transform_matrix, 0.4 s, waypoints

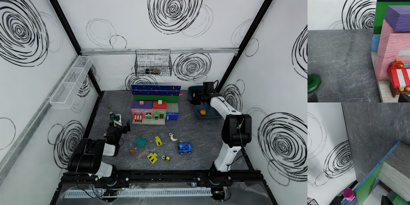R 508 -215 186, 61 46 -64, -73 4 -68, 45. L 350 278 110, 97 -8 -24, -8 -100 1, 89. Camera -128 55 890, 64 0 -77, -1 -100 0
right matrix: 0.287 -0.735 0.615 0.508 -0.886 0.040 0.462 -0.215 -0.363 -0.677 -0.640 0.186; gripper: 0.045
left matrix: 0.240 -0.078 0.968 0.350 -0.004 -0.997 -0.079 0.278 0.971 0.015 -0.240 0.110; gripper: 0.089

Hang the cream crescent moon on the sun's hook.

right matrix: 0.540 -0.627 0.562 0.377 -0.842 -0.394 0.369 -0.190 -0.010 -0.672 -0.740 0.179; gripper: 0.052
left matrix: 0.239 -0.078 0.968 0.350 -0.004 -0.997 -0.080 0.278 0.971 0.015 -0.239 0.110
